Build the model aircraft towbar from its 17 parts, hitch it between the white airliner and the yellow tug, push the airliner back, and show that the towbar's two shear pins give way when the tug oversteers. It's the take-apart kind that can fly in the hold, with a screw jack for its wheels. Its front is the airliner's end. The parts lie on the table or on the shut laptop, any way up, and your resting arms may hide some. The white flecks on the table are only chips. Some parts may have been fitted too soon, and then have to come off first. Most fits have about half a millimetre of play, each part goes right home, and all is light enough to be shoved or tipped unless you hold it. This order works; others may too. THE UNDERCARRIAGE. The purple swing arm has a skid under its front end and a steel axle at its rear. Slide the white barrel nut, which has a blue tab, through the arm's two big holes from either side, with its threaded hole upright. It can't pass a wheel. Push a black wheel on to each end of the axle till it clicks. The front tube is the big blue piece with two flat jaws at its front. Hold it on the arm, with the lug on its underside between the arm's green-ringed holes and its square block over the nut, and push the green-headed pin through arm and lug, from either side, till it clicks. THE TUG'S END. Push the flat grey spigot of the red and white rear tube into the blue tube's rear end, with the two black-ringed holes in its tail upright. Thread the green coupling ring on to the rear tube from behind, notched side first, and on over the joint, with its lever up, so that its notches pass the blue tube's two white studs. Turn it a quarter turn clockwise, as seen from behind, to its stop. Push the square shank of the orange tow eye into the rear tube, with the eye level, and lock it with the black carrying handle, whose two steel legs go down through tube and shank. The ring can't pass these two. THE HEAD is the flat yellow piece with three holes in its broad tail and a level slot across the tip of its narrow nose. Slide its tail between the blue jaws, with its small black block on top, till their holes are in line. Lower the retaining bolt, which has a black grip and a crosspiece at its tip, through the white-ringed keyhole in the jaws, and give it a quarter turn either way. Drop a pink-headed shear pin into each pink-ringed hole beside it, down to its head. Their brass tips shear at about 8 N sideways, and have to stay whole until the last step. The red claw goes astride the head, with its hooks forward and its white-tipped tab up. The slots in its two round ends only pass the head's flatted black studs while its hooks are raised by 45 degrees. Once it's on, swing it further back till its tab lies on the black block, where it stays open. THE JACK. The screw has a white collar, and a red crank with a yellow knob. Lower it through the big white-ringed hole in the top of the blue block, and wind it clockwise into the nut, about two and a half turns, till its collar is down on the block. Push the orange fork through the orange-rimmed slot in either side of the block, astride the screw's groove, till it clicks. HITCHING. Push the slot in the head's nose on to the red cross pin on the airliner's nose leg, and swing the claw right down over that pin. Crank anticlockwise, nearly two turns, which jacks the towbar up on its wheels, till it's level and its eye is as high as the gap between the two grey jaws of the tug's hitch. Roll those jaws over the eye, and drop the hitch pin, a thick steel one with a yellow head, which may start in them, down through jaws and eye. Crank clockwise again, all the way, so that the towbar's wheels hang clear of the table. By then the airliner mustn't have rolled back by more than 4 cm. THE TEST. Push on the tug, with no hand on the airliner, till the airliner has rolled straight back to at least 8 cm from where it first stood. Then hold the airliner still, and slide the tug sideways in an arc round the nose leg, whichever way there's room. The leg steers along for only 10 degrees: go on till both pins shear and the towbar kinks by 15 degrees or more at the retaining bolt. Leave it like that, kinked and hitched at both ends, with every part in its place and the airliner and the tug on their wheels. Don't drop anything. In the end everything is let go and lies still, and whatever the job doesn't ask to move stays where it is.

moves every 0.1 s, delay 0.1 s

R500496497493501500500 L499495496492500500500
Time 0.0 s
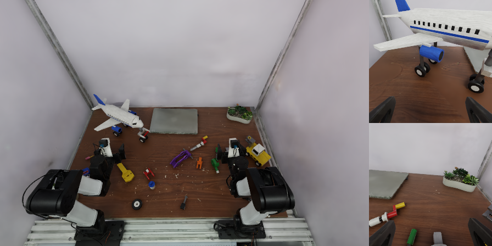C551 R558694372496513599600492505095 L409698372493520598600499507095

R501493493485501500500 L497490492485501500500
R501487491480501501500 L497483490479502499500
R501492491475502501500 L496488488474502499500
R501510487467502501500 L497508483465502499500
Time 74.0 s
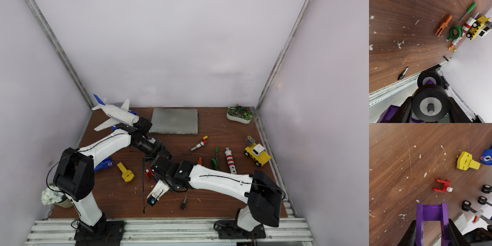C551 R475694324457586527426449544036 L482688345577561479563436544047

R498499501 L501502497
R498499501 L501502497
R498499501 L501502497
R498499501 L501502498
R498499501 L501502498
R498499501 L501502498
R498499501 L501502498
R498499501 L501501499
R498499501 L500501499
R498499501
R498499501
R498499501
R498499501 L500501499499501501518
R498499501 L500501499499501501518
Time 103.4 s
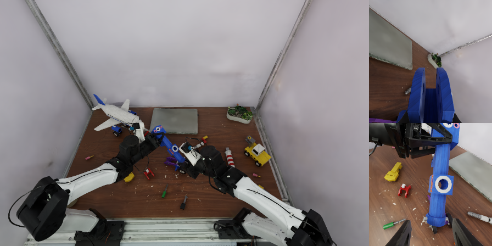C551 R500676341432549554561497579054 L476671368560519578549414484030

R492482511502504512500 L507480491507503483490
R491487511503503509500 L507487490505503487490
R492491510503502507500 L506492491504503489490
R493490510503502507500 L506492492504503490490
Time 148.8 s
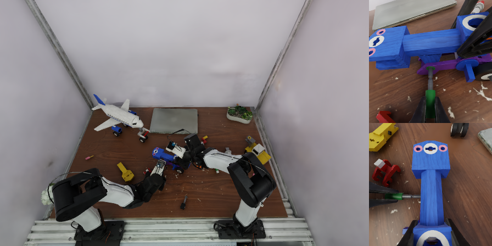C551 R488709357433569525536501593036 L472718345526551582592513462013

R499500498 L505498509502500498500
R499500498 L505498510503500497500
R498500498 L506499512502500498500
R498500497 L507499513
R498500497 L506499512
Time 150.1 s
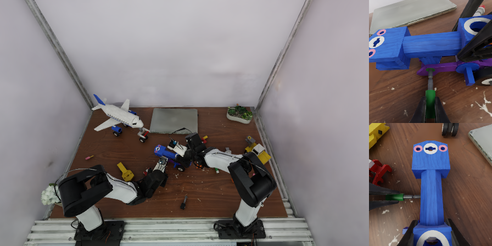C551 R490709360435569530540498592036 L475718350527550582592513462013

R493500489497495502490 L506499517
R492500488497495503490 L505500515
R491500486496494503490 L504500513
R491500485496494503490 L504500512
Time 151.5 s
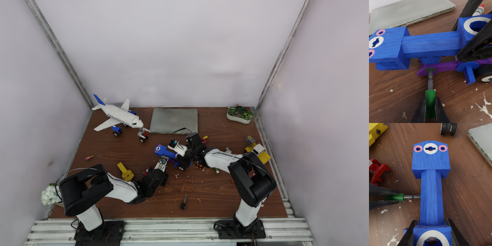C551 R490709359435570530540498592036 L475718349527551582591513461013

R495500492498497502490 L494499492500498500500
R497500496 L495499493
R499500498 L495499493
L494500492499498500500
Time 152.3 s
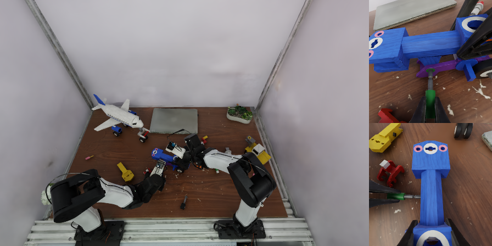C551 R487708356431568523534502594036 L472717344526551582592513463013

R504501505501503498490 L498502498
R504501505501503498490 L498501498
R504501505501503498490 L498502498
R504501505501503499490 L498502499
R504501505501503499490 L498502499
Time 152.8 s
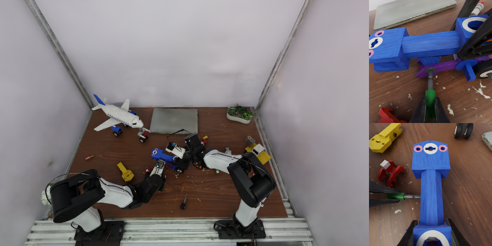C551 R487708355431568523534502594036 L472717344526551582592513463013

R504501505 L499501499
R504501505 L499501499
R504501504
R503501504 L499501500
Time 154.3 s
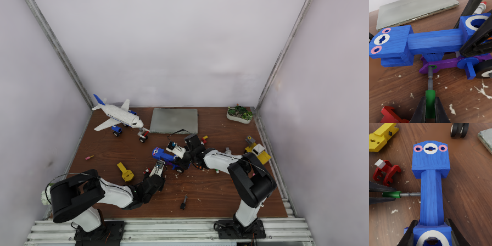C551 R488709356432569525536501593036 L471717344524551583592514464013

L502501499
L502501499
L502502499
L502501499
L502501499
L502501499
L503501501
L504501504
L505500507
L506499510
L506499510
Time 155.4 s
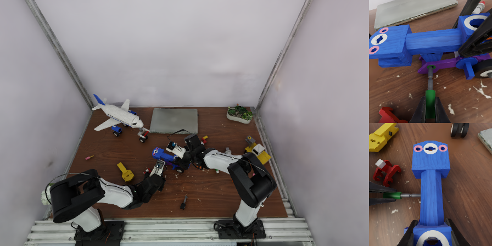C551 R488709356432569525536501593036 L472717344526552582592512463013

L506499511
L506499512
L506498512
L506498513
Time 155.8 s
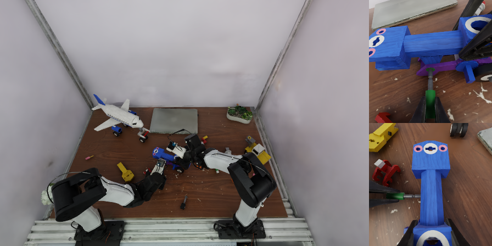C551 R488709357432569526536501593036 L473717346526553581592512463013

R498500499 L506499514
R497500498 L506498514
R497500497 L506498515
R496500495 L506498516
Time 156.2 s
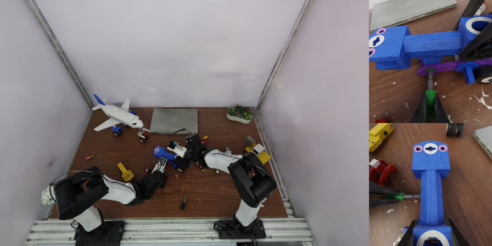C551 R489709358433569528538500592036 L474718347526553581592512463013

R496500494498497501490 L506498515
R495500493498497501490 L506498516
R494500492498496501490 L506498517
R494500491497496501490 L506498517
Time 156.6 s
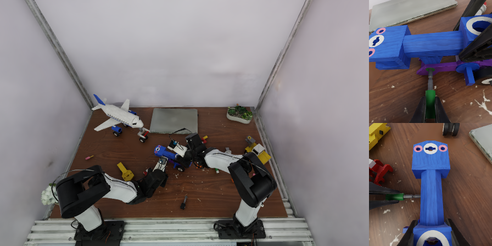C551 R490709359434569530540498592036 L475718349526553581592513463013

R493500490497495502490 L506498518
R492500488496494502490 L506498518
R492500487496494502490 L506498518
R491500486496494503490 L505498516
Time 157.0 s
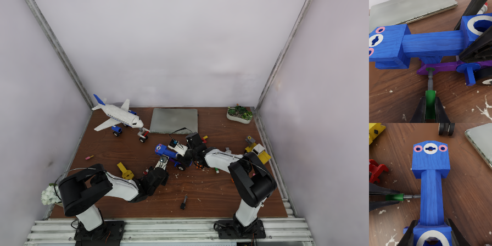C551 R491709361436570532542497591036 L475718351526553581592513462013

R490500485496493503490 L504497514
R489500484496493503490 L504497513
R490501483496493503490 L504496513503499499500
R490501484496493503490 L504496513503499499500
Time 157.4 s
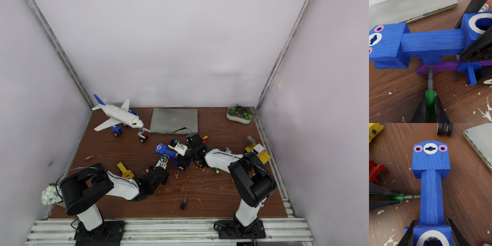C551 R491709361436570532542496591036 L476719351526554580592513462013

R490501484496493503490 L504495513503499498500
R490501483496493503490 L504495512503499498500
R490501484496493503490 L504495512503499498500
R490501484495493503490 L500495504503499498500
R490501484496493503490 L497495498503499498500
R490500484496493503490 L495495493503499498500
R490500484496493503490 L494495490
R492500487497494502490 L494495491502498499500
R494500491498496502490 L495495494502498499500
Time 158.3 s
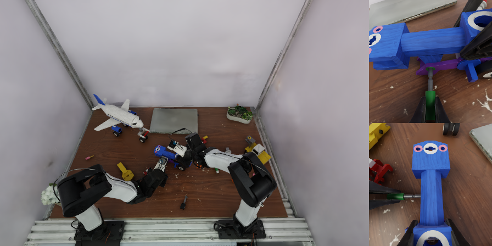C551 R490709359434570529539499592036 L474719349527554580591513461013

R496500494498497502490 L495495495502498499500
R497500496 L495495495502498499500
R498500498 L496495494502498499500
L496495495502498499500
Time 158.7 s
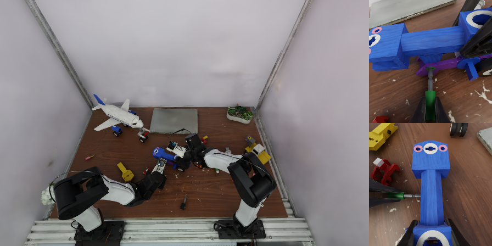C551 R488709357432569525535501594036 L473719346527554580591513461013

L497495497502498499500
R502500504 L498495500502498499500
R502500505 L499496501502498499500
R502500505501503499490 L499496502502498499500
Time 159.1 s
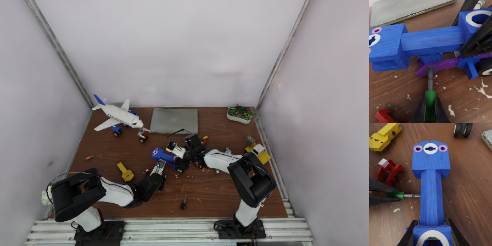C551 R488709356431569523534502594036 L472718345526554580591513462013

R502500505 L499496502
R502500505 L499496502
R502500504 L499496502
R502500504 L499496502
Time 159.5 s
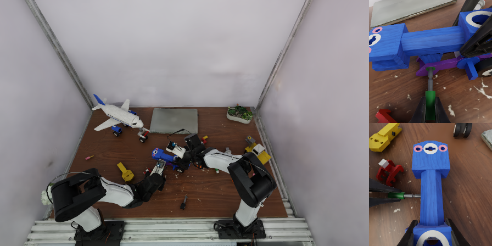C551 R488709356431569523534503594036 L472718345526553581592513462013

R503501504 L500496502
R503501504 L500497501
R503501504 L500497501
R503501504 L500497501
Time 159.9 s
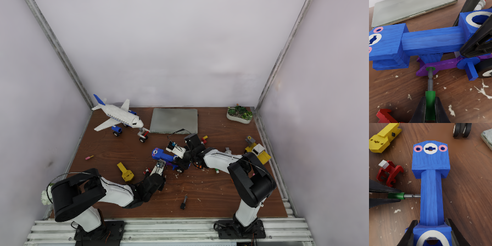C551 R487708356431569523535503594036 L472718344525553581592513463013

R503501504 L500497502
R503501504 L500497502
R503501504 L501497502
R503501504 L501498501
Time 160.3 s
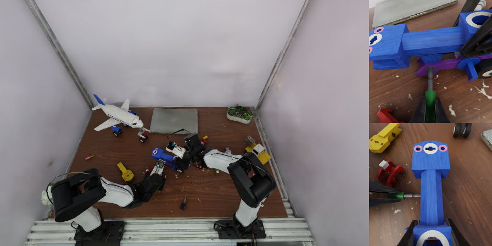C551 R487708356431569523535503594036 L472718345525553581592513463013

R503501503 L501498501
R503501503 L501498501
R503501502
R502501502 L502499500
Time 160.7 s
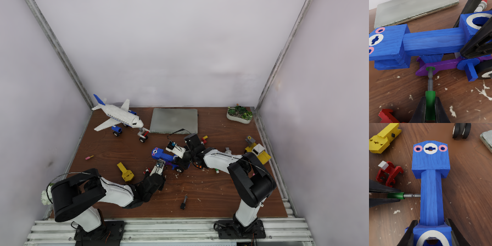C551 R487708356431568524535502594036 L471718345525552582592513464013

R502501501 L502499499
R502501502 L502499500
R502501501
R502501501
R502501501 L502499499
R502501501
R502501501 L503499503
L505499507
L507498508
L509499510
L510500512
R500501497 L511501514
R500502496 L511502515
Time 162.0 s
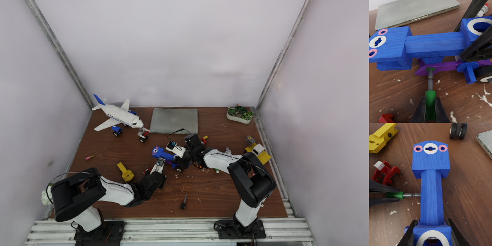C551 R488708358433569527537499593036 L472717347524552582593512465013

R500502494497498501490 L511502515
R499502493497498501490 L511502515
R497502491496497501490 L510503515
R496502489496496501490 L510503516
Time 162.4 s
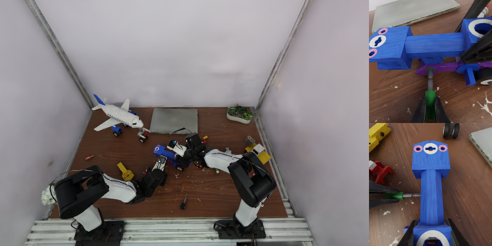C551 R489708360434569530539498592036 L474717350525552582593512464013

R495501488496495502490 L509503515
R493501487497494502490 L509502515
R492501486497493502490 L508503516
R491501485496493502490 L508503516
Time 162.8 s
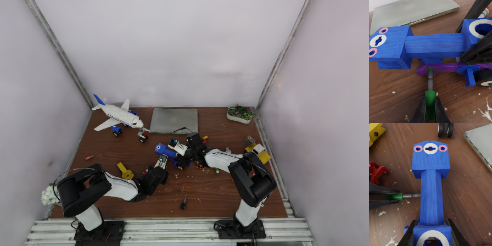C551 R490708361435569532542497591036 L475717351525552581592512463013

R490501483496492502490 L507503514
R489501482496491503490 L506503512
R488501481496491503490 L505503511
R488501481496491503490 L505502511
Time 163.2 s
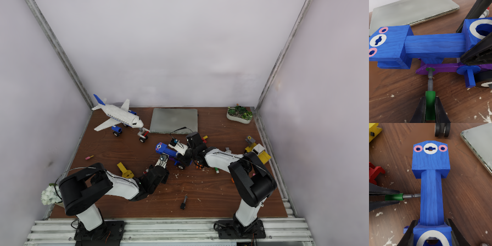C551 R491708362436569534543496590036 L475717353526552581592512463013

R488501481496491503490 L505502511
R488501480496491503490 L505503510
R488501480496491503490 L505503510
R488501480495491503490 L505503510
R491501484496492502490 L505502508
R494501488497494502490 L504501506
R494501488497494502490 L504501506
R496501491498495501490 L503501504
R497501493498497501490 L503501503
R498501494498497501490 L502501503
R499501496499498500490 L502501501
R500501498499499500490 L501500500
R501501500499500500490 L500500499
R502501501500500500490 L500500499
R502501500
R502502500
R502502500
R502502500
R502502500
R501502499
R501502499
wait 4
R499501498 L500500500501501500500
R498501497 L501499501501503499500
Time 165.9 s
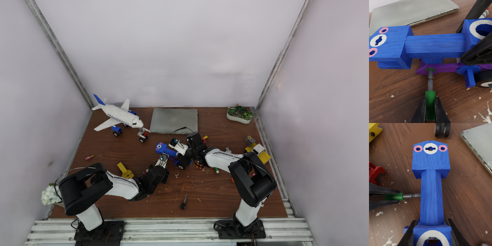C551 R491708362436569533543497590036 L475717353526552581592512463013

R498501498 L501500501501505499500
L502500500501506499500
R499501500 L501502500501506500500
L500503500500506500500
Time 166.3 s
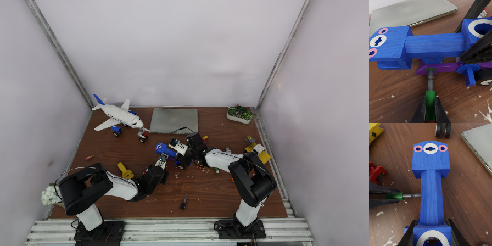C551 R491708362435569533543497590036 L475717352528551581591512461013

L500503500500505500500
L501503500499504500500
L501503500
L501503500
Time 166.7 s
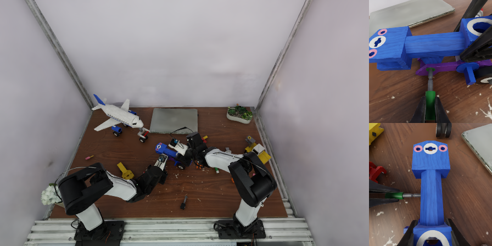C551 R491708362435569533542497590036 L475717352530550581590512459013

L501503500
L501503500
L501503500
L501502500
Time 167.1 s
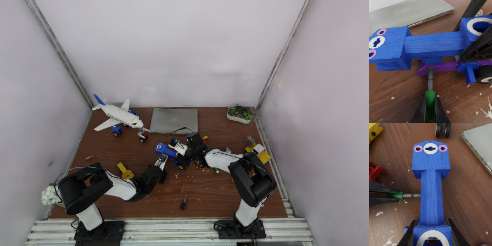C551 R491708362436569534543496590036 L475717352531551580590512458013

L501502499
L501501499
hold
hold
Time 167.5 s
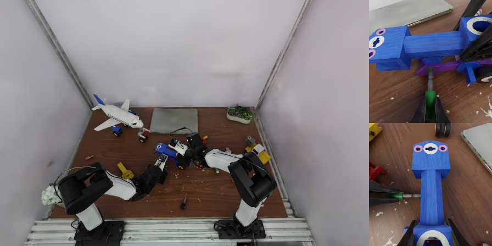C551 R491708362436569534543496590036 L475717352532551580589512457013

hold
R498498500499500500490
R498497500
R497496501498499500490
R496496502
R497496503499499502490
R498495505
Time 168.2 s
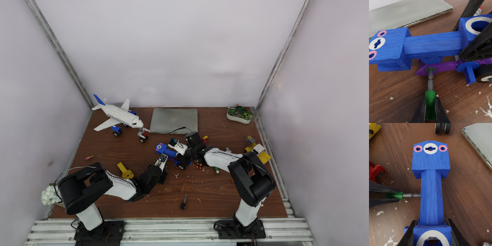C551 R491709362438571532544498590036 L475718352532551580589512456013

R498495505
R497495504
R497495504
R498495504
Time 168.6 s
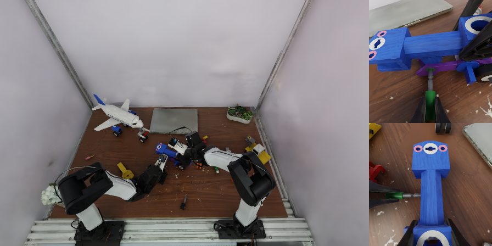C551 R491709362437571532544498590036 L475718352532551580589512456013

R498495504
R498495504
R498495504
R498495504
R498495504
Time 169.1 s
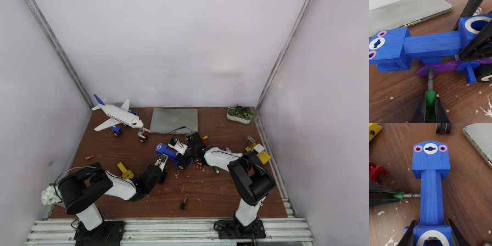C551 R491709362437571531543500590036 L475718352532551580589512457013

R498495503
R498495503
R498495503
R498495503
R498495503
R497495503
R497496502
R498495502
R499496503
R499496503
R498496502
R498496501
R499496502
R499497502
R499497502
R499497501
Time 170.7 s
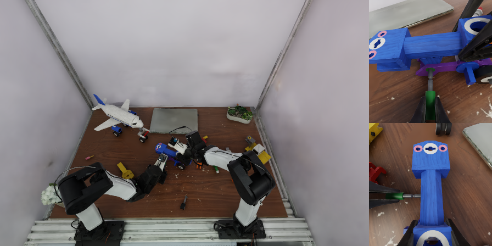C551 R490708362436570531543499590036 L475717353532550580590512457013

R499497501 L501502499
R499498501 L500502499
R499498501 L500502500
R500498501 L501503499
R500498501500501500490 L503503498
R500497501 L503504498
R499497500 L503505498
R500498500 L502507497
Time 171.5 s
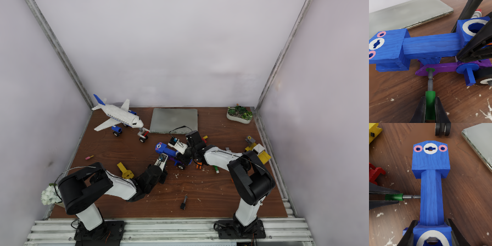C551 R490708363436570532543499590036 L475717353532550581590512457013

R500498500 L502508496
R499498500 L501508496
R499498499 L499507497
R499498499 L497507498
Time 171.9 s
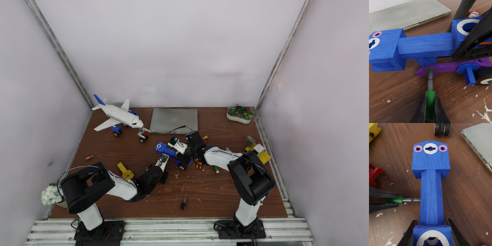C551 R490708363436570532543499590036 L476717353533549581589511456013

L497507498498499502500
L497507498498499502500
L496507498498499502500
L496506498
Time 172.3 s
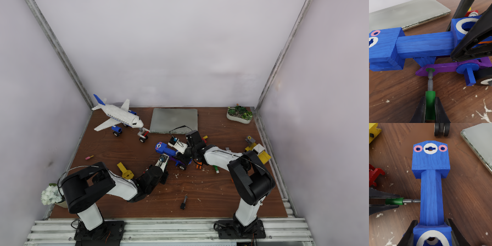C551 R490708363436570532544499590036 L477717352533549581589511457013

L497505498
L497505498
L497505498
L497503499
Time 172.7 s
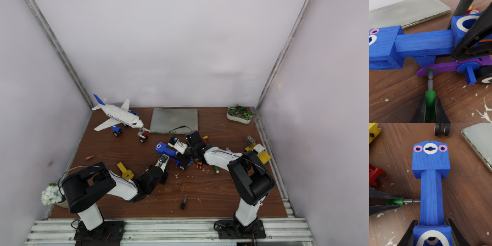C551 R490708363436571531544499590036 L476718352533550580589511457013

L497502500
L497502500
L497502499
L498502499
L498502499
L498502499
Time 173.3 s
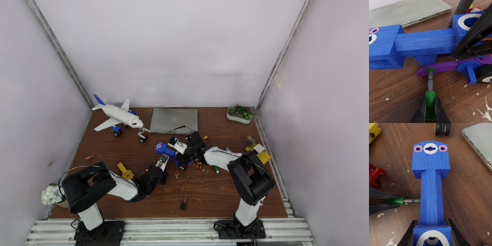C551 R490708363436571531544499590036 L476718352532550580590512457013

L498502499
L499502499
L499502499
L499502499
L499502499
L499502499
L499502499
L499501499
R501501500 L499501499
R502502500 L499502499
R502502500 L499501499
R503502499
R504502499
R504502499
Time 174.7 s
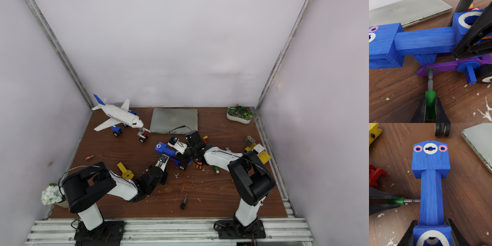C551 R490708363436570532544499590036 L476718352532550580590512457013

R504504499
R504505498
R504505498
R504505498
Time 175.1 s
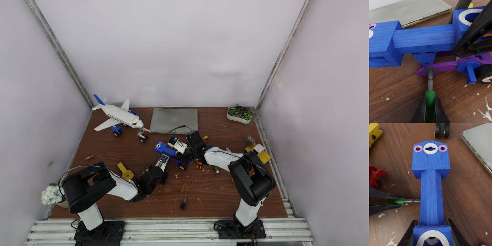C551 R490707362436570532544499590036 L476718352532550580590512457013

R502504498
R502503498
R501502499
hold
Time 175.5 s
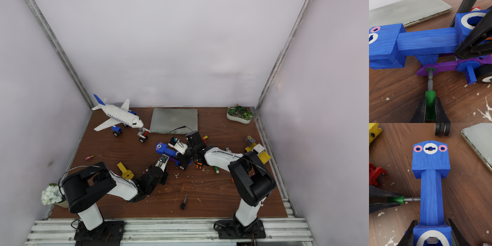C551 R491708362436570532544499590036 L476718352532550580590512457013

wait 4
L499501501
L499501503
L500501503
L502500504
L502500505
L503500506
L504501508
L505500510
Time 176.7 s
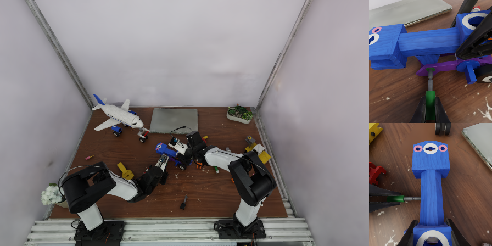C551 R491708362436570532543499590036 L476718352532551580590512457013

L506500512
L508500514
L507500514
R498500498 L507500515
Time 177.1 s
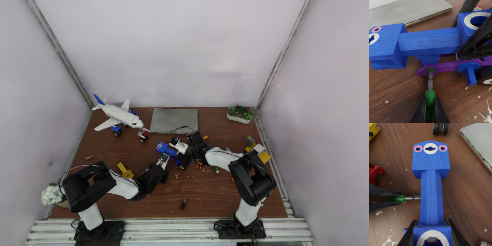C551 R492708363437570533545499589036 L477719354532552580589512457013

R497500497 L507499515
R497500497 L507499515
R497500496 L508498516
R496501495 L509497518
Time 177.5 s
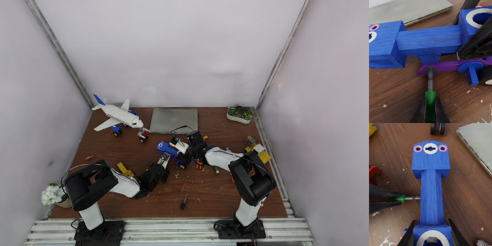C551 R492708364438570534546497589036 L477719355531553579589513457013

R496500495 L509496518
R497501495 L510493518503500497500
R497501495 L510491518504500497500
R497501495 L510490518504500496500
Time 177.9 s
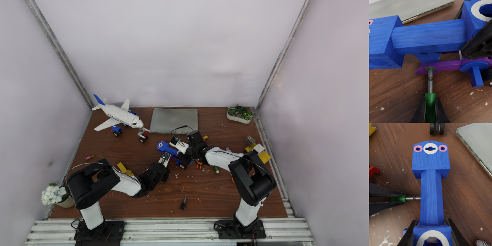C551 R492708364438570535546497589036 L477721356530555578589514456013

R497501495 L510490517504500496500
R497501495 L510489516504500496500
R497501495 L510488516505500495500
R497501495 L510488516505500495500
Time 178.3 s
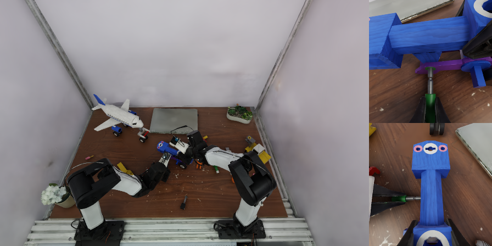C551 R492708364438570535546497589036 L477722356530555578589514456013

R497501495 L510488516505500495500
R497501495 L510488516505500495500
R498501495 L510488516505500495500
R498501495 L511486515505500495500
R498501495 L511484514505500495500
R498501496 L511483514505500495500
R498501496 L510481513505500495500
R498501496 L510479513505500495500
R498501496 L510478512505500495500
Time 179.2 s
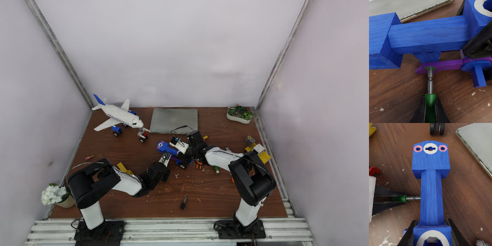C551 R492708364438570534546497589036 L477722356529556578589514456013

R498501496 L510476513505500494500
R499501497 L510474514506500494500
R499501498 L511474514507500493500
L512474515507499493500
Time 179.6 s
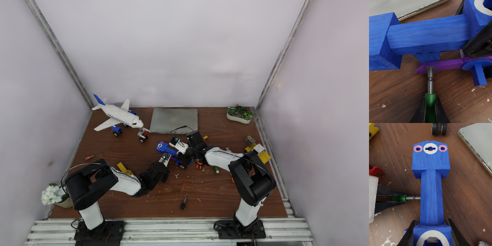C551 R492708363437570533545498589036 L476721355529558576588515455013

L512474516508499492500
L513474516508499492500
L513474517508499492500
L513474517508499492500
